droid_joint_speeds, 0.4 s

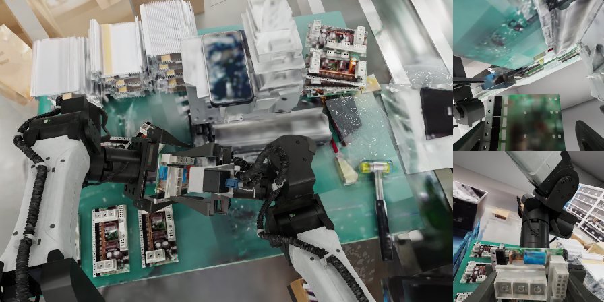R joints 7 68 33 32 -70 -26, 270 33 265, 24 97 -3, 90 -21 38, 62. L joints 3 101 80 -77 56 -53, 304 28 187, -4 -84 -55, 87 -29 39, 92. Camera 62 -15 802, 40 -7 -91, -16 -99 0

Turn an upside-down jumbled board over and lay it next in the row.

[-0.10, -0.08, -0.02, -0.08, -0.08, -0.01, 0.50, 0.18, 0.17, 0.15, -0.24, -0.04, 0.32, 0.00]
